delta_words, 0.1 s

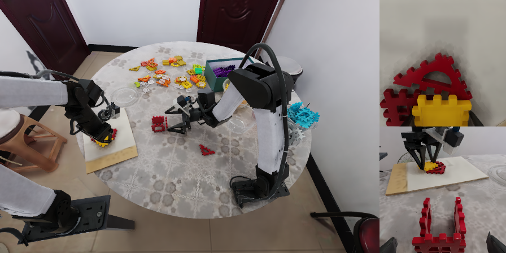R -52 516 396, -97 20 -15, -15 2 99, 90. L -306 535 308, 2 100 3, 89 0 -45, 51. Camera 563, 6 81 58, 100 -8 0

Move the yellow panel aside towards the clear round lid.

R right 0 open 1 L up 3 away 2 tipaway 0 close 4
